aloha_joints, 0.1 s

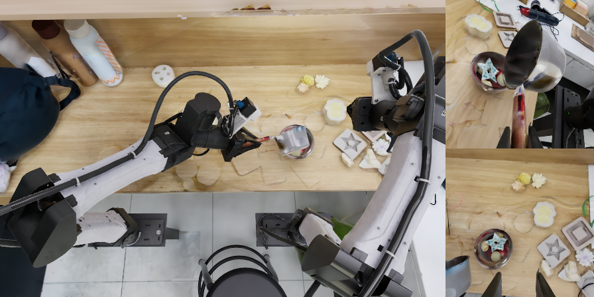R joints -31 70 82 -73 -19 -30, 257 -338 275, 58 4 -81, 7 -100 0, 29. L joints -46 84 52 -2 35 -4, 216 -114 180, 7 -89 -46, -89 -26 38, 13. Camera -22 -38 796, 34 1 -94, 0 -100 -1
[-0.802, 1.469, 0.904, -0.039, 0.614, -0.072, 0.14, -0.548, 1.213, 1.437, -1.278, -0.335, -0.521, 0.31]

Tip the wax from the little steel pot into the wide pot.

[-0.715, 1.392, 0.938, -0.157, 0.648, 0.189, 0.00, -0.548, 1.213, 1.437, -1.278, -0.335, -0.521, 0.32]
